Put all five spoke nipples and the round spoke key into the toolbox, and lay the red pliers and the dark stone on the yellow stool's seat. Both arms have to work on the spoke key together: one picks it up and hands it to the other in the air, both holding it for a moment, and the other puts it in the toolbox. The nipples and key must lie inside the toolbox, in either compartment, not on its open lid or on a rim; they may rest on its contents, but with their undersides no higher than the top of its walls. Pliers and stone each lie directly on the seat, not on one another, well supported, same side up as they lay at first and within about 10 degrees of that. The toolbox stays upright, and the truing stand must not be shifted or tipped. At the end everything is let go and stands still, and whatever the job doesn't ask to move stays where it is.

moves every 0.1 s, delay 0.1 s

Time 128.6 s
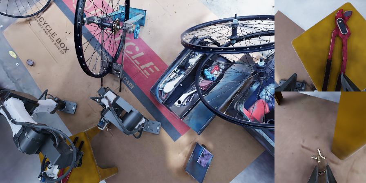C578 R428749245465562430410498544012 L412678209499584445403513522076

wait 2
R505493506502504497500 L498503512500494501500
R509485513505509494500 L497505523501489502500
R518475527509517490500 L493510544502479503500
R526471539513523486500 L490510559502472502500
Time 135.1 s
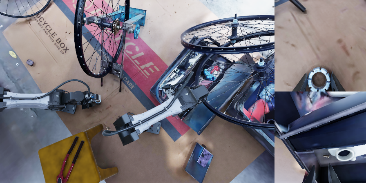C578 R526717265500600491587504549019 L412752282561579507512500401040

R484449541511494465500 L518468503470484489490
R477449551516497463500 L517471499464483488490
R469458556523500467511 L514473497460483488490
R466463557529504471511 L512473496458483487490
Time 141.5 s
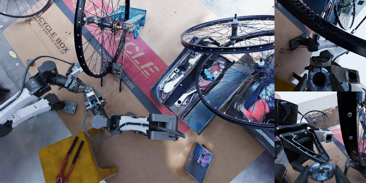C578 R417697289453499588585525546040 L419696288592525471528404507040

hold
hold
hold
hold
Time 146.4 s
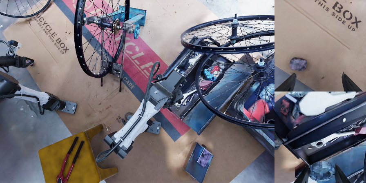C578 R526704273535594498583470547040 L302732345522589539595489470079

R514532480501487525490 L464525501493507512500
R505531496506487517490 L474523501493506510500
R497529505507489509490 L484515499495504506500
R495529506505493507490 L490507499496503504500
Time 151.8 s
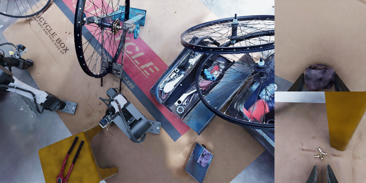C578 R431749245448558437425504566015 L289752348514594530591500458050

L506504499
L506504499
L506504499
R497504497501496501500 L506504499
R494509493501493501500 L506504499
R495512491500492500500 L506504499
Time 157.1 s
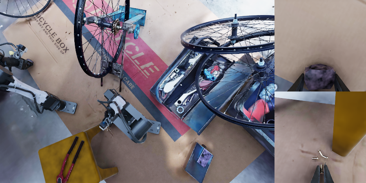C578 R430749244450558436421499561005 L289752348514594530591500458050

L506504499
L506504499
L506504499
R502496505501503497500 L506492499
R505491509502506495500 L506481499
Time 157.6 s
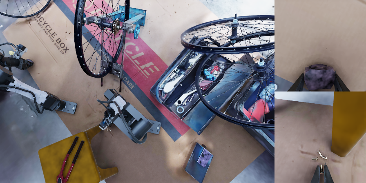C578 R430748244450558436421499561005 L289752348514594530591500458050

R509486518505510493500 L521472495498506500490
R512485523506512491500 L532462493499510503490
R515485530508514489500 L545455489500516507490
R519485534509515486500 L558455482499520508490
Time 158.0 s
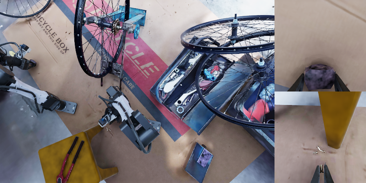C578 R433742249446562443429504571005 L299747345520595523587493451050

R524485539510517485500 L564461477497522508490
R528485541511518483500 L564465474496523507490
R533486541511518482500 L562468471497523507490
R536485540511518482500 L561470470497522506490
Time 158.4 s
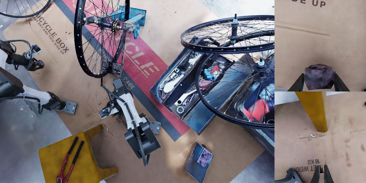C578 R440734261445573460448507585005 L323736337522597512571492430050

R539485538510519482500 L561471467498522506490
R541484536510519482500 L561472466498522505490
R543484532509519481500 L560473463499521504490
R544483530508519481500 L558474461499520503490
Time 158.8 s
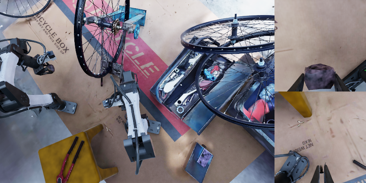C578 R452726273449584480472505596005 L347727325521598500546490412050

R546482526507520482500 L557474457499520502490
R548481524506521482500 L556475456499519501490
R549480521505521483500 L554475453499519499490
R549479519505522483500 L553473452499518498490
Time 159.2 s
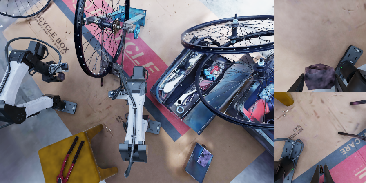C578 R465718282460591499497500600005 L368720310517598489514487402050

R549480515504522484500 L551469449499517495490
R549480512503523484500 L552466448500517493490
R549480508502523485500 L546463442499516491490
R548481505502524486500 L540461437497516490490
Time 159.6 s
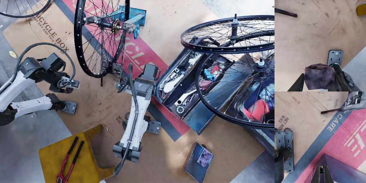C578 R480709288474595515523491597005 L385714291513597482480485403050

R548483501500524488500 L530458433496515489490
R548485498499525489500 L522455430496516489490
R547490493498525490500 L510453429495516489490
R546494488496526492500 L503451429494515490490
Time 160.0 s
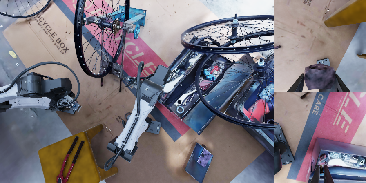C578 R495702288490596525548483586005 L394703268515596476449487415050

R545501481493525494500 L494452431494515491490
R545507476490525496500 L488452433495515491490
R543513471488524499500 L482456436497515491490
R542516469486523500500 L480460437499515491490
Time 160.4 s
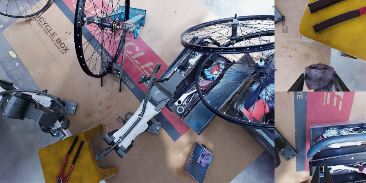C578 R509701282501597522571484568005 L391689242515593466424489436050

R539520467484522501500 L478471437502515492490
R538522466483521502500 L478480436504515493490
R530527469482519503500 L482497446506515494490
R523532474483517503500 L486509454507515495490
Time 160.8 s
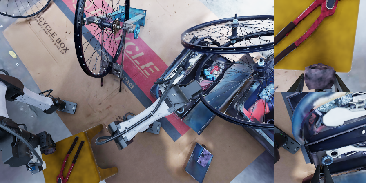C578 R521706273502600509587494549005 L381683218509593465408494461050

R515534480485514503500 L495513474504509495490
R510534482486512504500 L502512487500504494490
R506531486489508503500 L504507500499500495490
R503530489491505502500 L504504506499499496490
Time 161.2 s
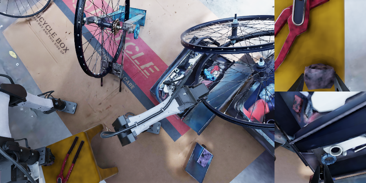C578 R525714269499600499593501536005 L378691207506595470404497472050

R501521491493502501500 L504497506498499496490
R500514492494501501500 L504497506499499496490
R501510493495500501520 L503497506500499497525
R501510493495500501520 L504497506500498497525
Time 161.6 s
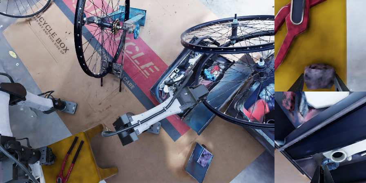C578 R526718268499600497594502533009 L378692207506595469404497473051

R501510493495500501511 L504496505500498497521
R500510493495500501500 L504494505499498497500
R500507494495500501500 L503494504499499497500
R501504496497500500500 L502494503
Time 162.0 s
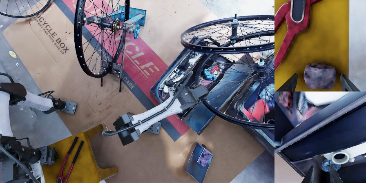C578 R526720267498600495594504533024 L378692208508595470404499472074

R501502498 L500495502
L500497501
L500498501
hold
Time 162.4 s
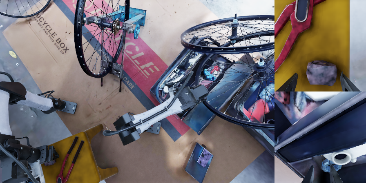C578 R526720266498600493594504533024 L379691208509595469404501472074

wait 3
R499487501 L500489499
R499475501501499500500 L500479499
R490460513509489497500 L502464495494500498500
R482453525516480493500 L503460492491500497500
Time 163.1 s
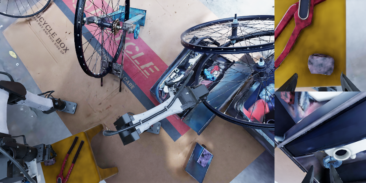C578 R525717266497600492594505533024 L378686210510594469404501472074

R465453542523470491500 L502465493491500497500
R451456554526464492500 L502472493492500497500
R439465554523461498500 L503487494496500499500
R434472550520461502500 L502496494
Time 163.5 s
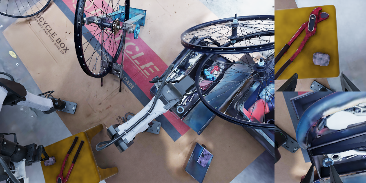C578 R514705277505599510579490560024 L378674209514590459404502472074

R430491535513461508500 L502502495
R429506522507462512500 L502502495
R426524506501463517500 L502502495
R425534497498463519500 L503502495
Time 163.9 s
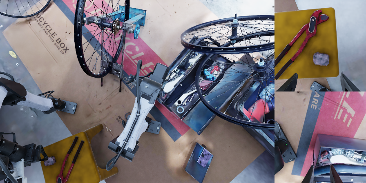C578 R492705288491598518547488588024 L378673209515590458404502472074

R424537487496463521500 L502502496
R424536480496464522500 L502502497
R426535471495465523500
R428533464494467525500
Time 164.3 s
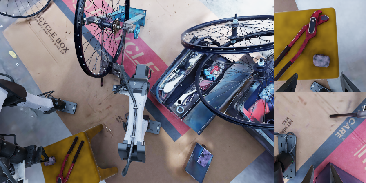C578 R469721284469595501509501600024 L379674208514590459404502472074

R432531456493468526500
R435530450491468527500
R442527442489469528500
R449526435487469528500
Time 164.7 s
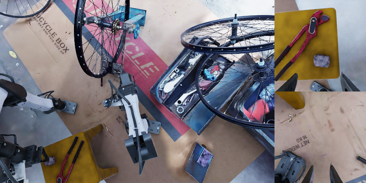C578 R449736271453586479470507595024 L379674208514590459404502471074

R461522430486471527500
R471518429485473526500
R479509442487479522500
R484503455487484518500
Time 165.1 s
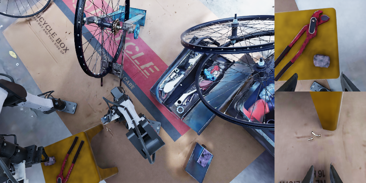C578 R437749250446571454439504579024 L379674208514590459404502472074

R488496473490492512500
R493492484491496507500
R495490492494499505500
R495491495496499505500
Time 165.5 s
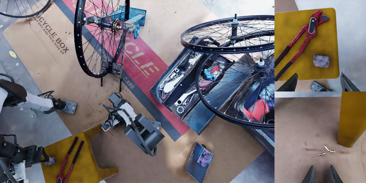C578 R434751242445563445431503572024 L379674208514590459404502472074

R496492496496499504500
R496492496497499504500
R496494497498499503500
R497495498
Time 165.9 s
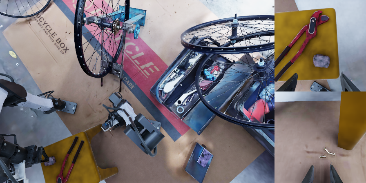C578 R434750241444560443431504572024 L379674208514590459404502472074

R498497500
R498498501
R499499502
R499499502
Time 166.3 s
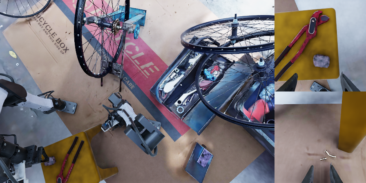C578 R433749241443559442430503572024 L379674208514590459404502472074

R499499502
R499499502
R499499502
R499499502
R499499502
R499500502
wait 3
R497503498501496501500
R495507495501493502500
R494510493501491502500
R495510492501491501500
R496510493500493501500
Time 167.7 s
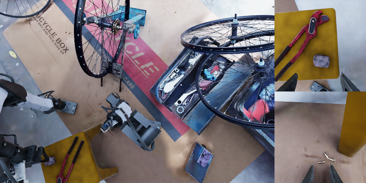C578 R431751240446558439426501567024 L379674208514590459404502472074

R496510494500494500500
R499507495500496500500
R500504497
R502504498
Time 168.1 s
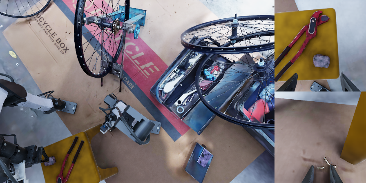C578 R430753239449558436422500562024 L379674208514590459404502472074

R502504498
R503504498500499499495
R503504498500499498495
R503504498500499498493
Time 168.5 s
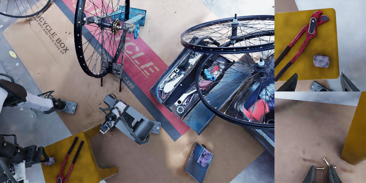C578 R430753238449557436422500562021 L379674208514590459404502472074

R502504499501499499493
R502504500501500499493
R502504501502500499494
R504499503502503499495
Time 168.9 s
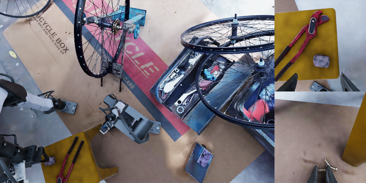C578 R430753238449556435421500562012 L379674208514590459404502472074

R506493505502505499495
R507488505502506500495
R506485505500507501495
R503488502498505502506
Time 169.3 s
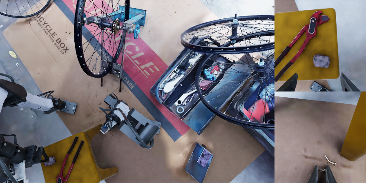C578 R431751240448560439423498564011 L379674208514590459404502472074

R501492500498503502500
R500495498497502502500
R500495498497502502500
R501495498496502501500
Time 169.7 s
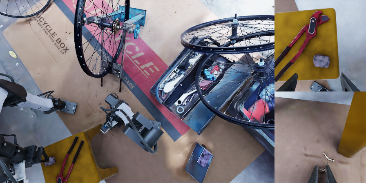C578 R432750240446561441425497566011 L379674208514590459404502472074

R501495497496502501500
R500496497496501501500
R500496497497501502500
R500497497497501501500
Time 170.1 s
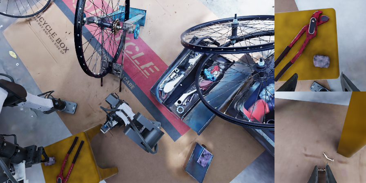C578 R432749240445560441425497566011 L379674208514590459404502472074

R500498498
hold
hold
hold
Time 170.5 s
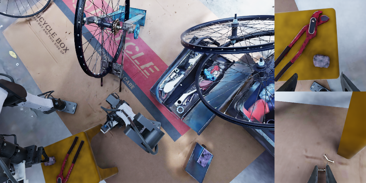C578 R431748240444558441425497567011 L379674208514590459404502472074

hold
R503492510501504495500
R505483519502509491500
R505472544510516489500
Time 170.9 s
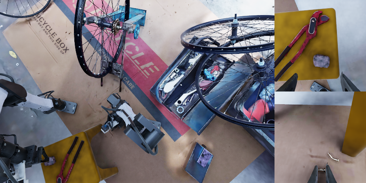C578 R434748239446559439428506569011 L379674208514590459404502472074

R507466564516521486500
R520467574518524482500
R532469577520525479500
R545469573520525477500
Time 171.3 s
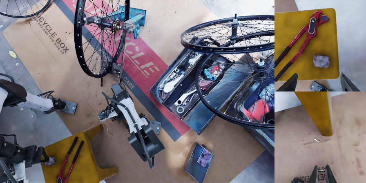C578 R439735256444571458453514587011 L379674208514590459404502472074

R553468569520525476500
R562467560519525475500
R569465552517526474500
R574463543515528473500
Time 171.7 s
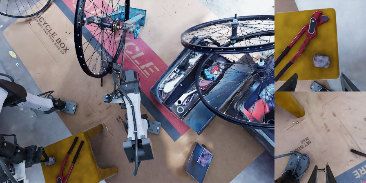C578 R455723276452587487490509599011 L379674208514590459404502472074

R577460536514529473500
R580460526512531474500
R581459518510533475500
R579463506506535478500
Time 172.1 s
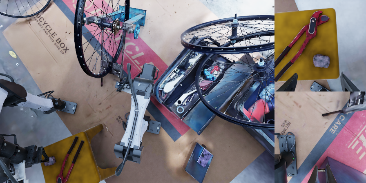C578 R479710287473595514529494596011 L379674208514590459404502472074

R576467497503536480500
R574484481496537485500
R573498469491538490500
R569512458484536495500
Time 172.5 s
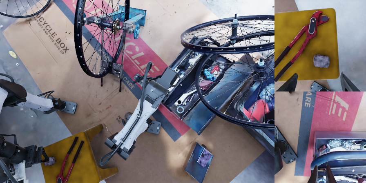C578 R503702285496597523566485574011 L379674208514590459404502472074

R566519452480534498500
R552528457478529500500
R540536462477526502500
R524538476483516501500
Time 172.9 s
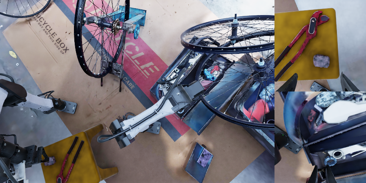C578 R521710271498600505590500544011 L379674208514590459404502472074

R514536484488509499500
R507521490493504497500
R505509492495502497500
R506502494496500497514
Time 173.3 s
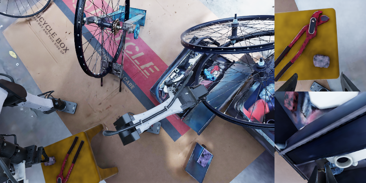C578 R524720267495600496594506533011 L379674208514590459404502472074

R507500495497500497514
R507500496497499497508
R506500495497499497500
R505500495496499498500
